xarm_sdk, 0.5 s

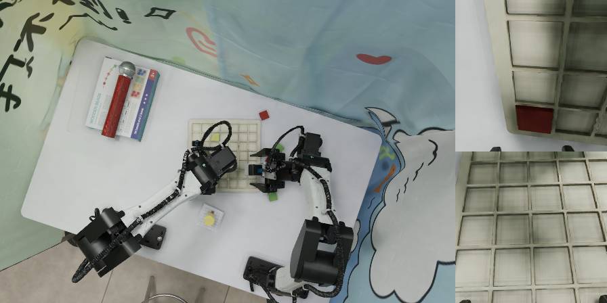R 283 -63 17, -22 73 -65, 96 29 0, 80. L 185 89 39, -22 8 -97, 29 -95 -14, 39. Camera 272 18 1034, 4 1 -100, 31 -95 0
right.set_servo_cartesian([282.7, -63.5, 16.5, -180.0, -49.6, 106.8])
right.set_gripper_position(722)
left.set_servo_cartesian([185.2, 88.6, 39.3, -171.8, 10.4, 18.7])
left.set_gripper_position(352)

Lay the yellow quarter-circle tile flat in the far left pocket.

right.set_servo_cartesian([283.5, -65.3, 11.6, -180.2, -48.0, 107.6])
right.set_gripper_position(714)
left.set_servo_cartesian([186.3, 87.3, 45.7, -172.5, 10.2, 18.6])
left.set_gripper_position(355)
